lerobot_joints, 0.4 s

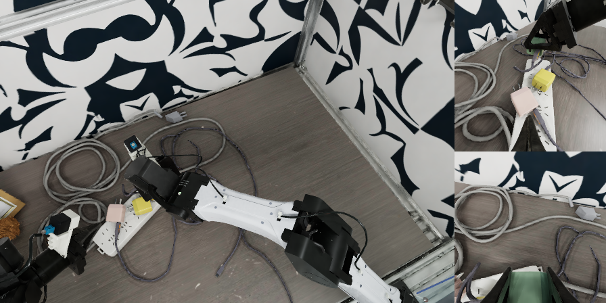R joints 38 136 114 -19 20 17, 540 38 103, 77 16 -62, 21 -98 1, 41. L joints 4 110 64 1 55 38, 453 199 99, 45 -79 -42, -86 -51 3, 0. Camera 164 -9 776, 43 -20 -88, -45 -89 -1
{"right_j1.pos": 38.0, "right_j2.pos": 135.8, "right_j3.pos": 113.7, "right_j4.pos": -19.0, "right_j5.pos": 20.3, "right_j6.pos": 16.9, "right_grip.pos": 44, "left_j1.pos": 3.7, "left_j2.pos": 110.4, "left_j3.pos": 64.4, "left_j4.pos": 0.6, "left_j5.pos": 55.2, "left_j6.pos": 38.3, "left_grip.pos": 0}

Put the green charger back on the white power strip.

{"right_j1.pos": 37.7, "right_j2.pos": 138.7, "right_j3.pos": 116.8, "right_j4.pos": -18.8, "right_j5.pos": 18.9, "right_j6.pos": 15.0, "right_grip.pos": 0, "left_j1.pos": 3.5, "left_j2.pos": 110.0, "left_j3.pos": 64.6, "left_j4.pos": 0.3, "left_j5.pos": 56.1, "left_j6.pos": 38.0, "left_grip.pos": 0}
